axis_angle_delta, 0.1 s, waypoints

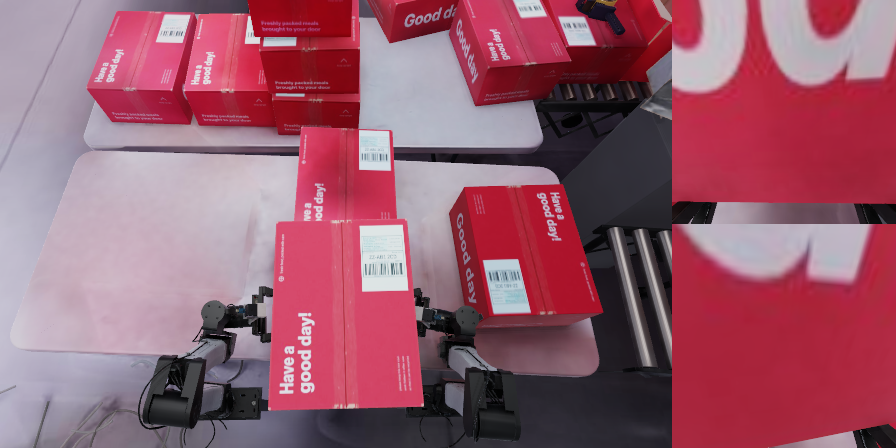R 216 -159 193, 20 98 1, 97 -19 16, 95. L 214 119 195, 6 -100 1, -99 -6 -11, 95. Camera -17 0 1248, 42 -1 -91, -1 -100 1

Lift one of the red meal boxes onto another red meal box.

right position: 0.1 0.1 3.4; rotation: -0.06 -1.00 0.04 10.9; gripper: 9.5
left position: 0.0 -0.3 2.2; rotation: -0.10 -0.99 -0.03 10.5
